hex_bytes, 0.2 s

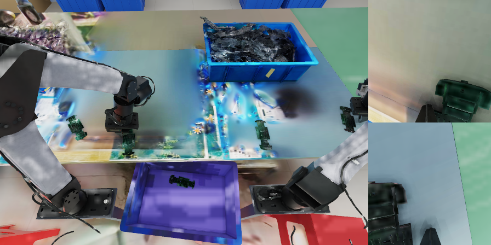R 677 557 371, 31 94 -9, 90 -33 -29, 0. L -234 557 311, -32 94 -6, 93 33 17, 0. Camera 570, -1 84 54, 100 1 0

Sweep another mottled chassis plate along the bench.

8037467DE8137F77F0FFF8408BE7CA8188918F0FFF
